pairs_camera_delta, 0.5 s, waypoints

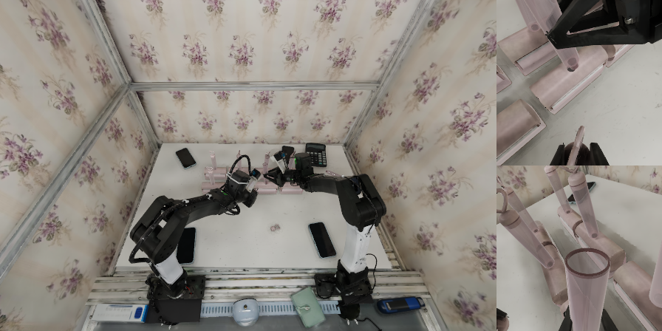R 86 43 948, -87 -2 50, 45 -46 77, 19. L 26 118 901, 51 2 86, 74 50 -45, 20. Camera 875, 1 -63 -77

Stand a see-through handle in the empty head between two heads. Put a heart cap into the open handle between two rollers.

R: position x=+0 y=+9 z=+11 rotation rx=-0.5 ry=+0.4 rz=-0.1 grip=-6 | L: grip=-5
